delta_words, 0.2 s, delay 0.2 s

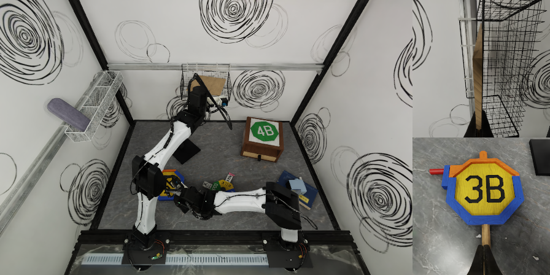R -110 807 312, -51 71 49, 69 0 72, 0. L -7 495 692, 12 14 98, -4 99 -13, 4. Camera 894, 1 77 64, 100 -1 0

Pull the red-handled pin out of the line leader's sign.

R right 0 tipaway 0 L left 9 away 1 ccw 2 tipright 1 close 4
